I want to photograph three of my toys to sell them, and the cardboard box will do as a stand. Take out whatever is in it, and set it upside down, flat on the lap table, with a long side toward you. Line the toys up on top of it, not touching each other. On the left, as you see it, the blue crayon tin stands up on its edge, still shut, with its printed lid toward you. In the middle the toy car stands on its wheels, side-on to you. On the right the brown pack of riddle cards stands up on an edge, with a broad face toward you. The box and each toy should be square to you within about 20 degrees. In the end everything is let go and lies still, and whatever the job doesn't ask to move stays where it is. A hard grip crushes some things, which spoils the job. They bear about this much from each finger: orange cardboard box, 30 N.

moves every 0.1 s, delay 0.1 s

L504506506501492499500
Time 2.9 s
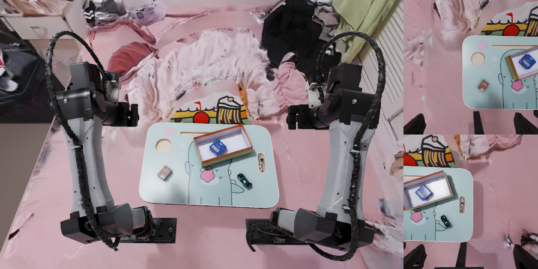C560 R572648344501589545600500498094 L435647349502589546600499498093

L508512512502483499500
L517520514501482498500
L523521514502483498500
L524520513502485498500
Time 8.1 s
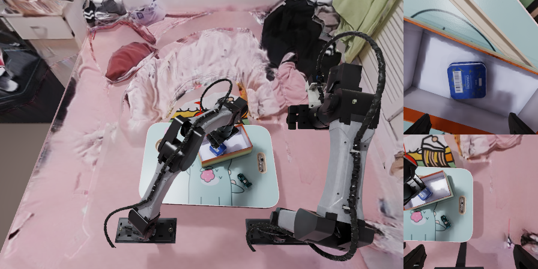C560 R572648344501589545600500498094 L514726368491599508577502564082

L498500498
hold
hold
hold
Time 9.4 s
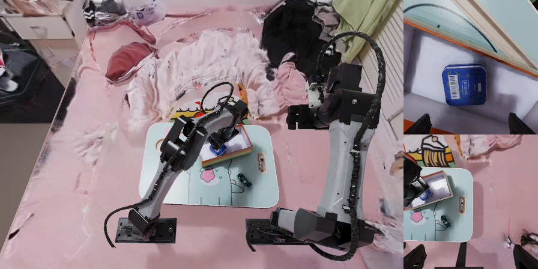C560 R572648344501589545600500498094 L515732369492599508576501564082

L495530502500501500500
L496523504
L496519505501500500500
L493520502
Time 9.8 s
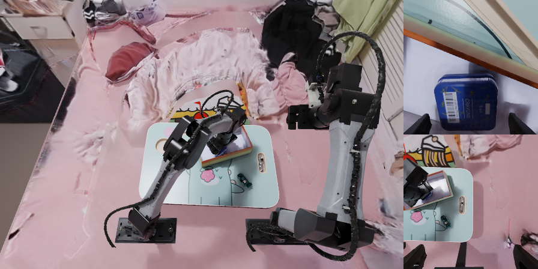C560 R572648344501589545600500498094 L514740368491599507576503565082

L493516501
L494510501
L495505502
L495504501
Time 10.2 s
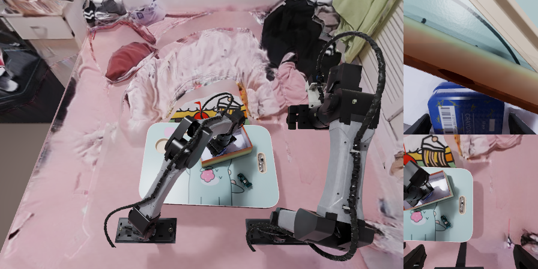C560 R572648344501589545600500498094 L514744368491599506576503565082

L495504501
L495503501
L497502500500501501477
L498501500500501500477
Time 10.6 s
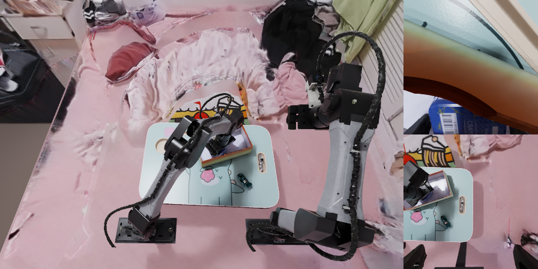C560 R572648344501589545600500498094 L513745368491599506576503565077

R494507508501492497500 L497501497498501501487
R488513516501485494500 L494500494497500503495
R481523521500478493500 L494488491496500503495
R477526524500475492500 L493477487495500504495
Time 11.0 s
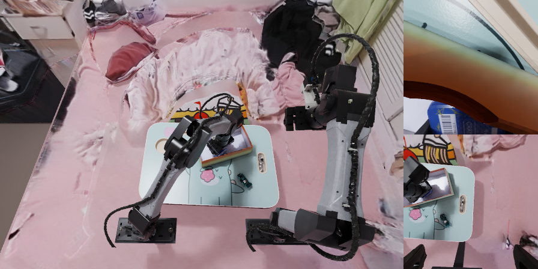C560 R570651346499590544600499506094 L513745368491599506576503564064

R484520520501481494500 L493476487495500504505
R486518520501483494500 L498462491497500503500
R487516519502484495500 L507448499501501499500
R483519519501482495500 L514436505504502496500
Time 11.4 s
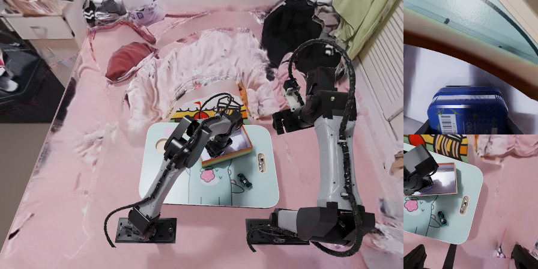C560 R564659350495591541597495525094 L510744365486599500576511564065

R480526520499479494500 L513428507508505493500
R477529522498477494500 L510427503510508492500
R481523518499481495500 L506441498508508493500
R484519516500483495460 L493461486505509496500
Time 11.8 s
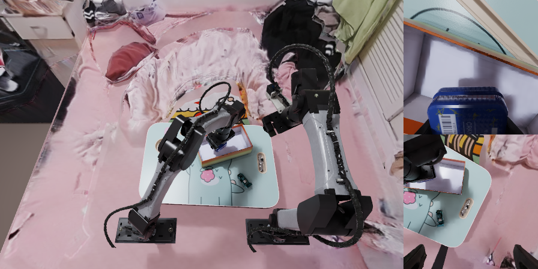C560 R557669355490593535588492546094 L512725368492599509579501561065

R485517515501484496460 L482479476502510499500
R483519515500483496460 L473488469500511500500
R486518513499485496476 L482485480502510498500
R486519513499485496485 L486482486505511496500
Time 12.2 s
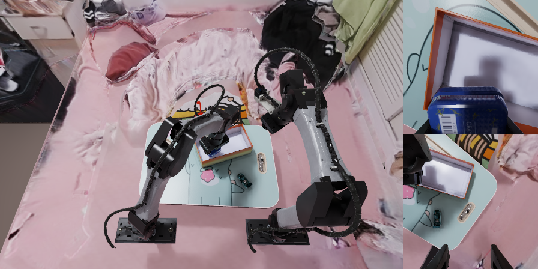C560 R553673358489594533581490557040 L504724357489599505584506554065

R485520513499484496500 L484481487507512494500
R482523513498482496500 L476484482506512495500
R486519510498486497500 L483484489505510495500
R486520510498485497500 L486488491506510494500
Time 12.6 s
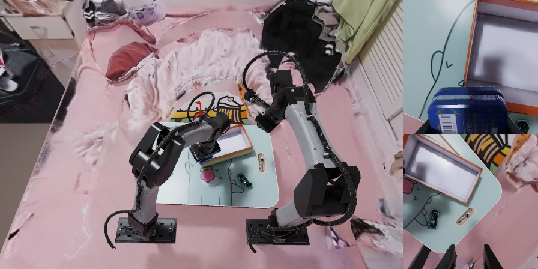C560 R549679362488595528572489569031 L494723349490599506589506545065

R484520511499484496500 L485493490507511494500
R481524513498482496500 L479497482507512494500
R479527513497480495500 L477501482507511495500
R480527514497480495500 L480505487508510494500
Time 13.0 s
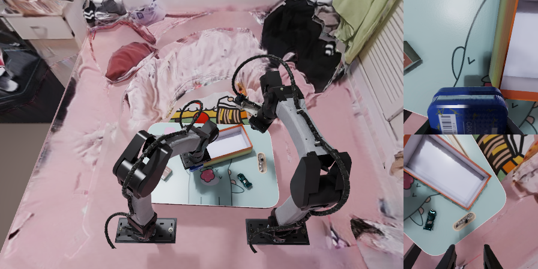C560 R544686364487596523560489579031 L485725341492599508593505536065

R481523514498481495500 L484508491508509493500
R482519516499481496500 L486512492507507494500
R483516517500482496500 L488514492506506495500
R483516517500482496500 L488516491505505496500
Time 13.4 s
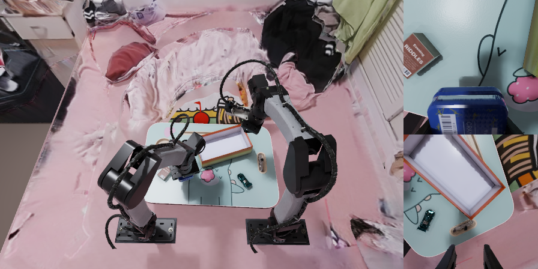C560 R539695367487598515545492589031 L475731333493599509596504529065

R486513513500485497500 L493510496504504496500
R483517514499482496500 L493510495503503496500
R481521516498479496500 L493512494502503497500
R482519515498482496500 L494510494502502497500
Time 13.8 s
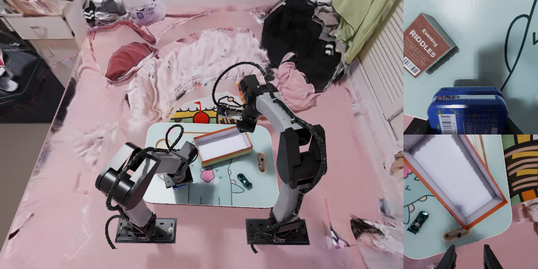C560 R534701371488599512530493595031 L469737326493599508596505526065

R480524513497479495500 L499504499502501497500
R479526513496477494500 L505499507503501496500
R484519511497481496500 L508496509504501496500
R483524510495480495500 L507496507503500497500
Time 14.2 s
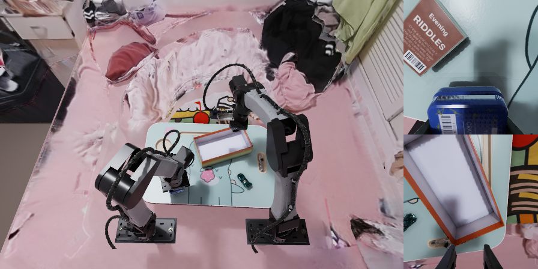C560 R527710377490599507508494600031 L466740324493599507597505525065

R483526508494478494500 L506497506502500497500
R486520508496482495500 L506497505502500497500
R485522504495482495500 L505497505502500498500
R488520501494484495500 L504497504
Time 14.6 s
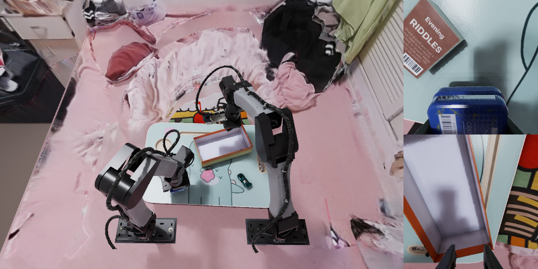C560 R522716380493600503493497600031 L467740324494600508597504525065

R487518506495485496500 L503497504
R489518503495487496500 L503497504
R492515499494490496500 L503497504
R494512498495492497500 L503498503
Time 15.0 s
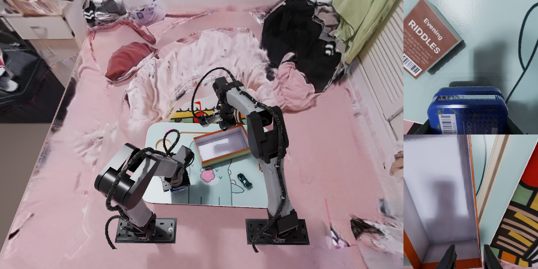C560 R518722384495600500479499598031 L467740325495600508597503525065

R495510498496493497500 L502498503
R496510497496494497500 L501499502
R495510497496494497500
R495510498496495498500
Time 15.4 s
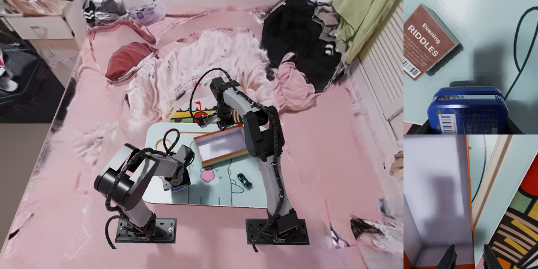C560 R516723386496600500476499597031 L467739326495599509597502525065

R495511497496495498500
R497509496496496498500
R498507494495497498500
R499506493496497498500
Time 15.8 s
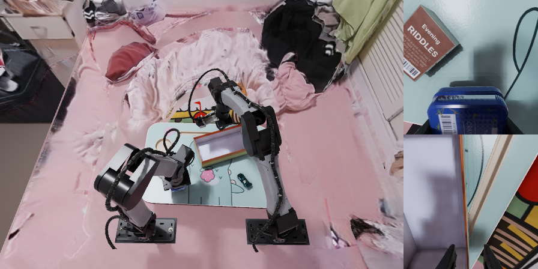C560 R515725387496600500473499596031 L467739326495599509597502525065

R499505493496498498500
R500505492496498498500
R500505492496498498500
R500505493496498498500
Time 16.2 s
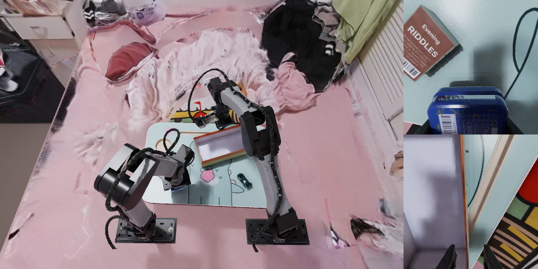C560 R515725387496600499472500596031 L468739326495599509597502525065

R500504495497499499500
R501501498
hold
hold
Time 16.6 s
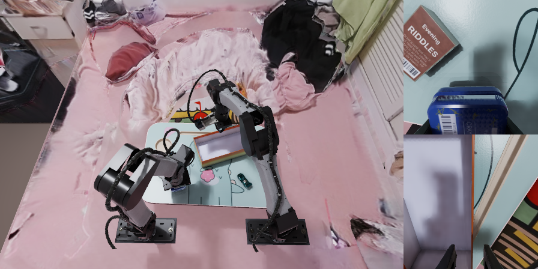C560 R515726385498600496471503596031 L468739326495599509597502525065

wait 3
R497508504502500501500 L501506503501500499500
R494516508503500501500 L502511507
R494527506 L502515506
R496535501500500500500 L501516503
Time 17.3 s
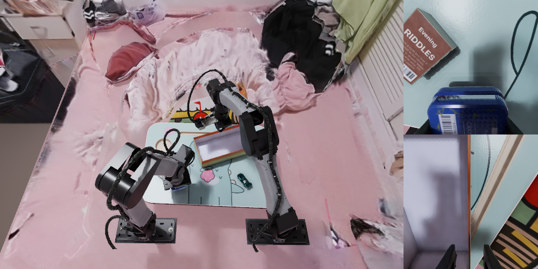C560 R514727386497600497471502596031 L468741326496599510597502525065

R497533498 L500513501
R498527498 L498512499500501500500
R498521498 L497511496
R498518497 L496509494
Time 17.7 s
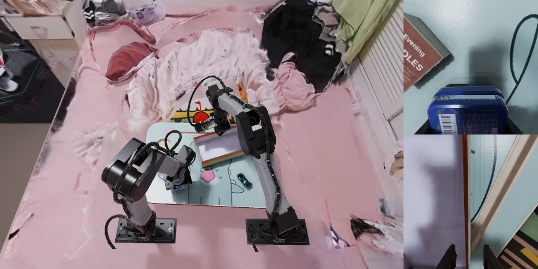C560 R514736386498600496471503596031 L469743328496599511597501525065

R498514497 L495507494
R498511497 L495506493
R498507499500500500475 L495506493498500501518
R499507498499500500475 L495506493498500501518
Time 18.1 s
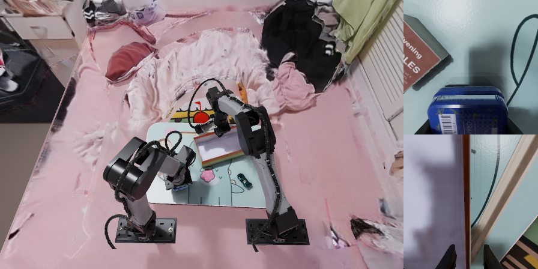C560 R514738386497600497470502596024 L469744328496599511597501525067

R499507497499500499488 L492505487495500503512
R499506498 L489504482492500504500
R499505498 L490490482492502504500
R499505499 L490477481492503504500
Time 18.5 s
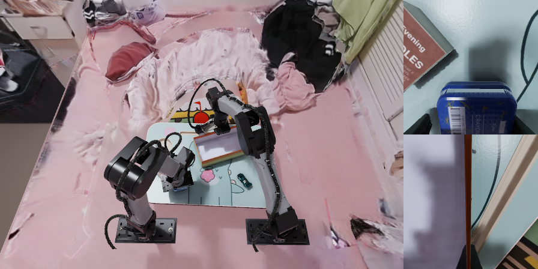C560 R514739386497600497470502595003 L467745326495599509597503525081

R495494509506501502500 L494460494496507501500
R492483519513502504500 L497448509501510498500
R493476518517503506500 L489456520501508498500
R494469517521504507500 L478468521499506500500
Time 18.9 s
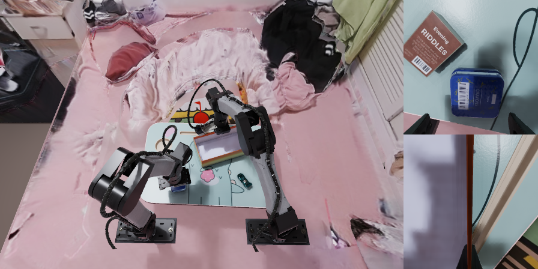C560 R514739386497600499470500595002 L466734327496599509598502521081

R494462517523504507500 L469480518496504501500
R493464518519504506500 L478488509495505501500
R493461520520505507500 L480488513497505500500
R493459521522506507500 L479487518497505499500
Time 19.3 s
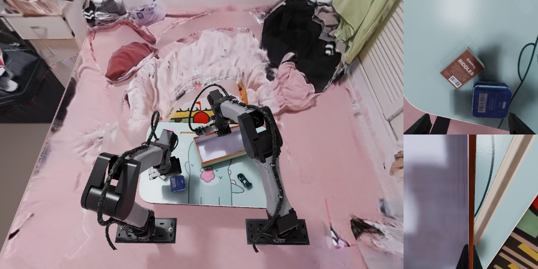C560 R514736385495599510472489595003 L457728334495600508598503522081

R494454522526507508500 L473484525498503499500
R493457523523506507500 L481487519499503499500
R492456527524506508500 L483487519500503499500
R492454528525507508500 L481488520499502499500
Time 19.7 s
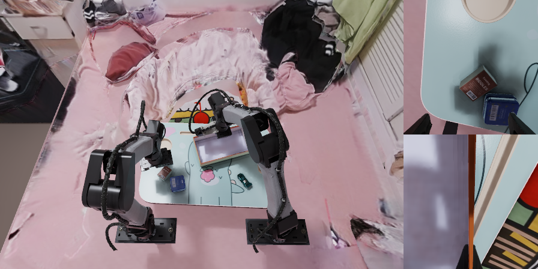C560 R513732385493597522474477594003 L449724341495600508597503523081

R494452527527508509500 L475485527500500498500
R493454527525507508500 L480487523
R492450528529508509500 L484488520501501499500
R492447527533509509500 L486490518501501499500
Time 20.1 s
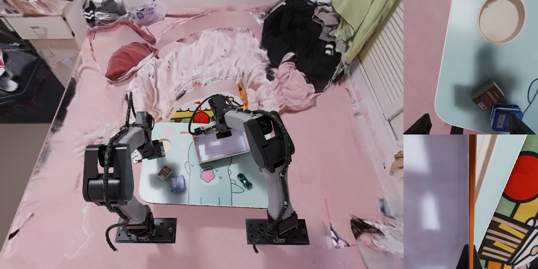C560 R513729385491594534478465591003 L441721348495599509597502526081

R492443524537510510500 L490492515
R491440526540511511500 L494493510
R490439526542512511500 L501495504
R490439526543512511500 L502496502
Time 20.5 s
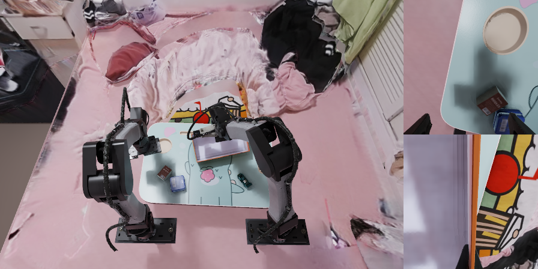C560 R512724384490584554483446582003 L438720351496599509597502526081

R490440524543513512500 L502496503
R491441522544513512500 L502496503
R492443517543513512500 L502496503
R493446513543513512500 L501497502
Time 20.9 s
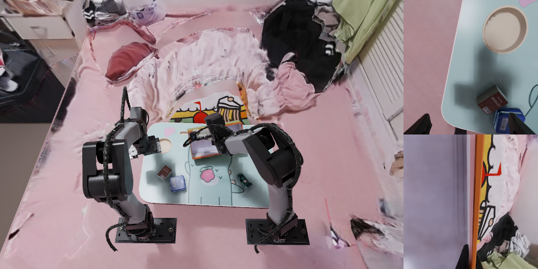C560 R509718385491564576488423563003 L438719352496599509597502525081

R493450510542513512500
R493451507542512512500
R494465498537509509500
R496479490532507507500
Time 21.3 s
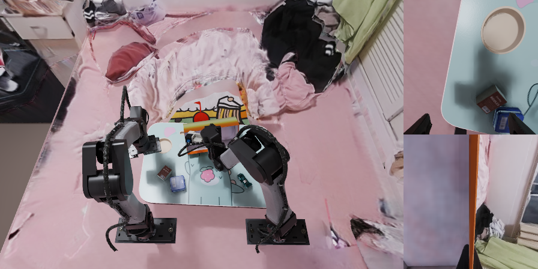C560 R505715385495537593495407537002 L438719352496600509597501525081

R500481492524505506500
R501490492516503503500
R501501493510501501500
R501501495507501501500
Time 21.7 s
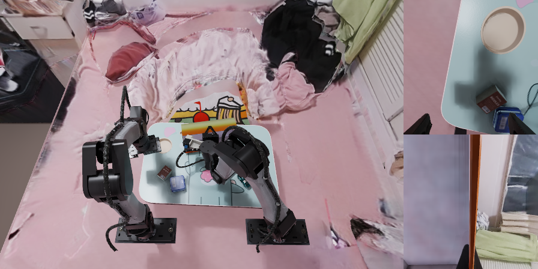C560 R503715381498516599498401516002 L438719352496600509597501525081

R502499497504501500500
R503499499
R503500500
R502499500500500499540
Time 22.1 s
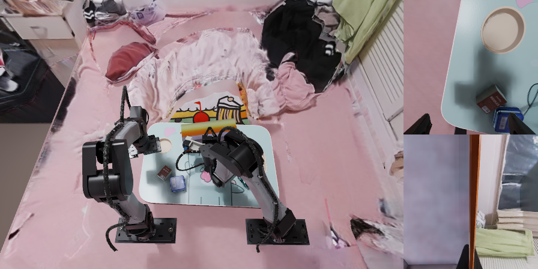C560 R503715381499513599499401513002 L438719352496600509597501525081

R503499500500500499540
R504508499496501499540
R505514498493502499540
R505516487485501499540
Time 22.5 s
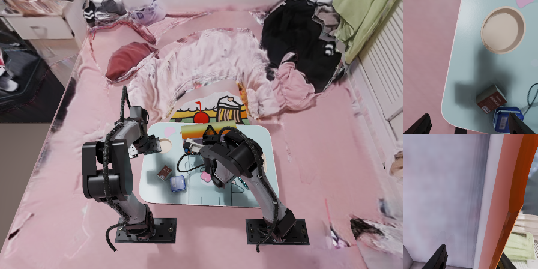C560 R504720380499518598494402518069 L438719352496600509597501525081

R504513477480501499524
R503501475477501501509
R497486480478502505500
R498485485477503505500
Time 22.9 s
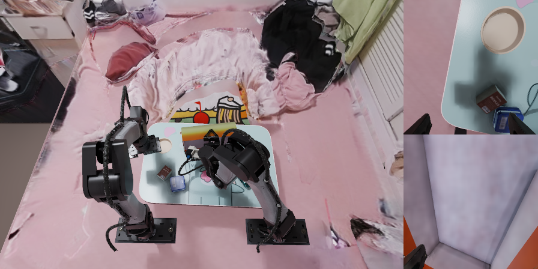C560 R506725373501538593488408537093 L438719352496600509597501525081

R501492485474504504500
R501495487473503503500
R501493487472503503500
R502490489472503503500
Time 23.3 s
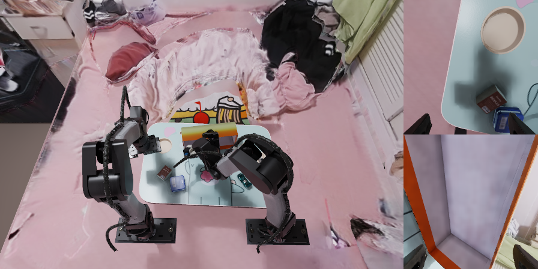C560 R504722368501562579490422561093 L438719352496600509597501525081

R503487491473504503500
R504484492473504503500
R504482492473504503500
R504480493473504503500
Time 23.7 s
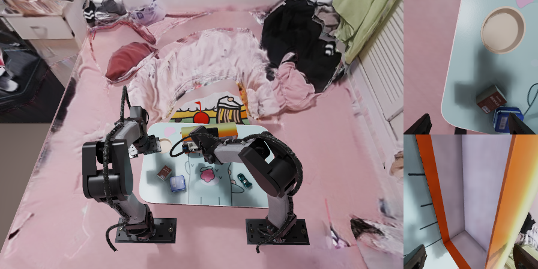C560 R504721368503578562492438578093 L438719352496600509597501525081

R503479494473504503500
R503483492472503502500
R505489490470503501500
R507494488468503499500
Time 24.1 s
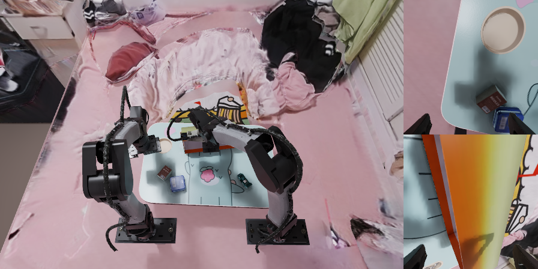C560 R504714370502590543496457590093 L438719352496600509597501525081

R508494488467503499500
R507492491468503499500
R508490492469503499500
R506491495476502500500
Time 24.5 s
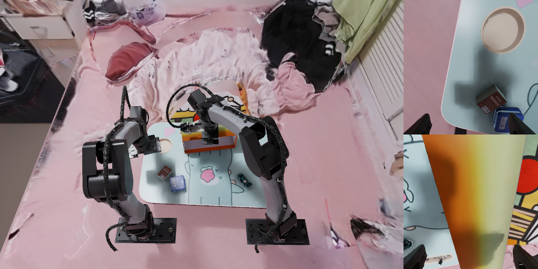C560 R503713373503599517499483599093 L438719352496600509597501525081

R505492495483501501500
R504492493488500501500
R501492496492500501500
R500491501495500502500
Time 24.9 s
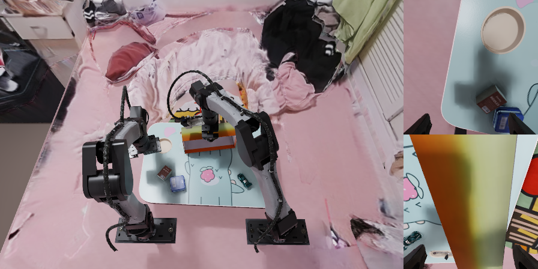C560 R504713375503600502501498600093 L438719352496600509597501525081

R500492504496501502500
R501492505497501502500
R501492506497501502500
R501493503497501502500
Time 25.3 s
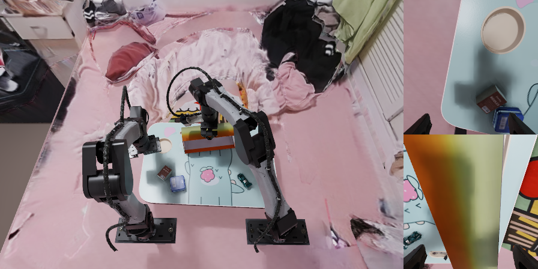C560 R503712377503600500501500600093 L438719352496600509597501525081

R501493501
R502493498
R502493498
R502493498
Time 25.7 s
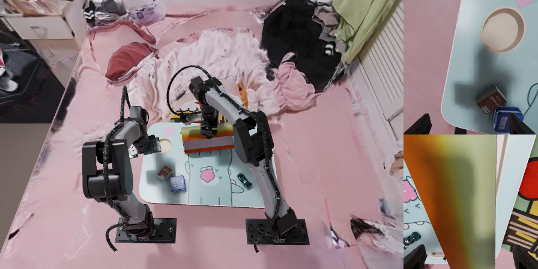C560 R503712378502600499501501600093 L438719352496600509597501525081

R502492499
R502493500
R501494500
R500497499
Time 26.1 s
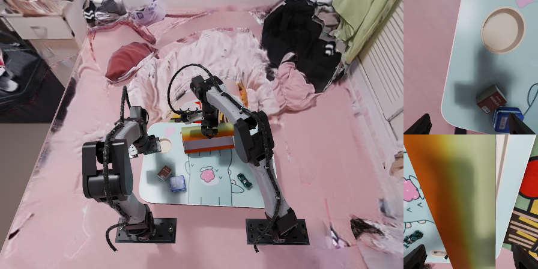C560 R503711378501600497502502600093 L438719352496600509597501525081

hold
hold
hold
R497504501502493500500
R495509503503487501500
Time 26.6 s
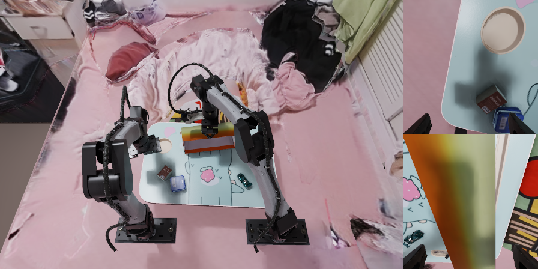C560 R503711377501600497501503600093 L438719352496599509597501525081

R496516502503487501500
R498520501502490500500
R497518502502494500500
R496514504503496501500
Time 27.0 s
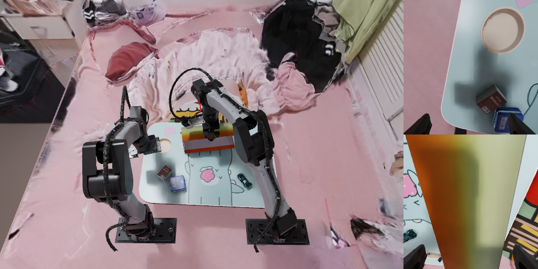C560 R504716377501600496492504600093 L438719352496599509597501525081

R497514502502498501500
R499516499
R499512499
R498507501
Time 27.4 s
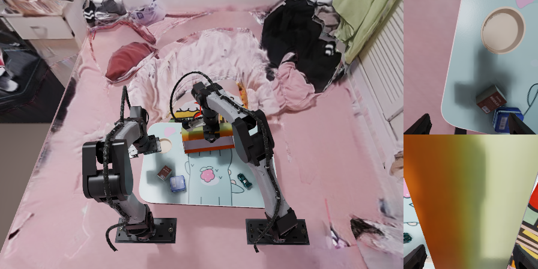C560 R504720376501600496490504599093 L438719352496599509597501525081

R497503503502499500473
R497502502501499500473
R497502505503500500485
R496502508504500500500
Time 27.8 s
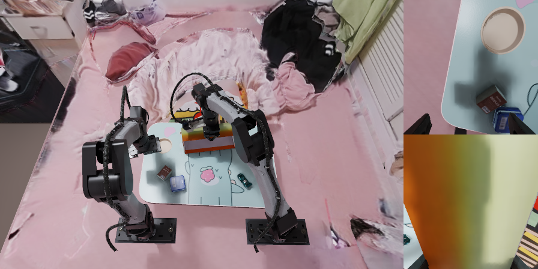C560 R504721376501600497490504599069 L438719352496599509597501525081

R494494515511501502500
R493487522518503503500
R498483517525504504500
R502479514531506504500
R504476512535508504500
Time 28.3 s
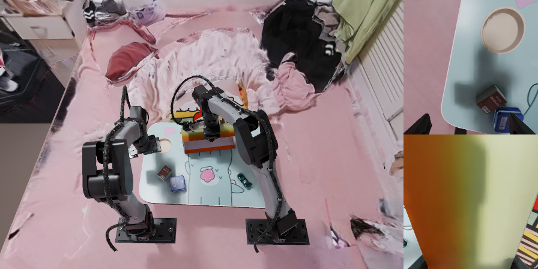C560 R504721375499600504490496599068 L438719352496599509597501525082

R505475514536509504500
R504474516538509504500
R504474517539510504500
R503474517540511505500
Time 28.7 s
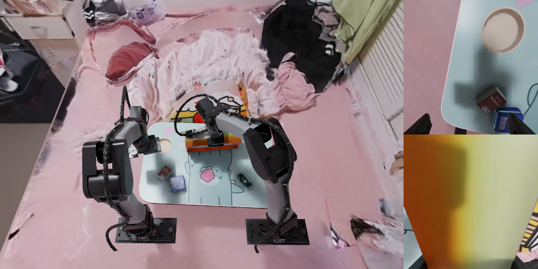C560 R508720370499596527492473596068 L438719352496599509597501525082

R503474518540511505500
R503474519541512506500
R503475519541512506500
R502474517542512507500
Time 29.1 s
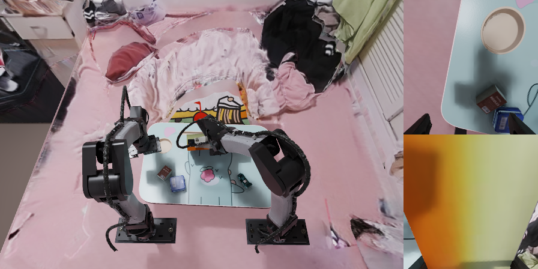C560 R510720367501583555496445583068 L438719352496599509597501525082

R502474516542512508500
R501475512542512509500
R501476510542511509500
R498476508542511510500
